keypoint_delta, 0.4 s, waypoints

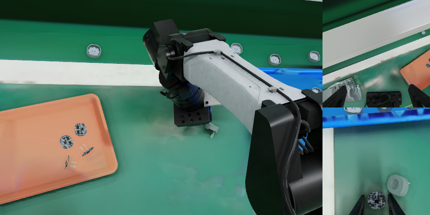R 267 688 263, 53 85 0, 1 -1 -100, 36. L -293 403 272, 13 88 45, 97 -1 -26, 94. Camera 705, 24 90 35, 97 -26 0

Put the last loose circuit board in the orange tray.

R500501498499500500500501509 L500500500504500499496500501
